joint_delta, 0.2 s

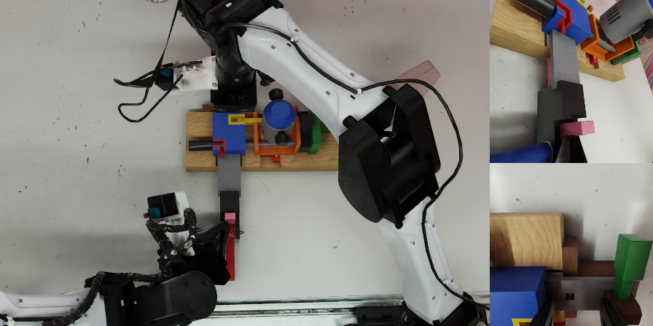R joints 38 134 118 -71 -2 -53, 367 -16 60, 2 5 -100, 100 1 2, 40. L joints -81 89 21 32 -37 -74, 153 -1 52, 70 -52 -48, -9 -74 67, 0. Camera 0 0 854, 31 -5 -95, -3 -100 4

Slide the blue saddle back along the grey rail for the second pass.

R510477465519509514513
